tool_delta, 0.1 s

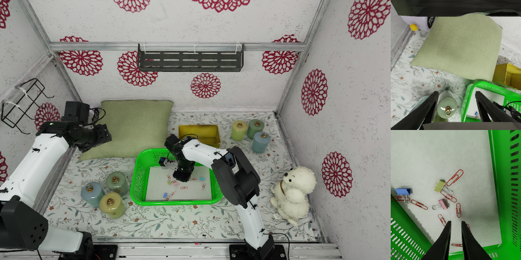R -49 820 441, -8 100 2, 34 1 94, 19. L -370 627 505, 2 84 55, 91 -24 33, 70. Camera 861, 0 75 67, 100 -1 0

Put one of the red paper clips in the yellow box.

R508504503499505488501 L500500500500500500501
